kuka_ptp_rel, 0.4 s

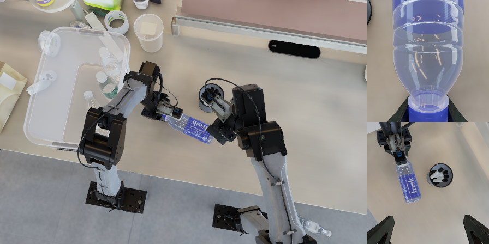R joints 23 81 90 -69 -9 -36, 295 -79 270, 39 32 -86, 84 -51 18, 92. L joints -8 115 76 -56 25 98, 326 115 29, -13 -41 -90, -97 25 3, 40. Camera 60 -4 1064, 24 4 -97, 17 -98 0

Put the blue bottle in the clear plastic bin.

R: GRIP(92.2)
L: PTP_REL {A1 -3.48, A2 -11.96, A3 10.11, A4 -13.72, A5 -10.82, A6 -5.54}
L: GRIP(29.0)
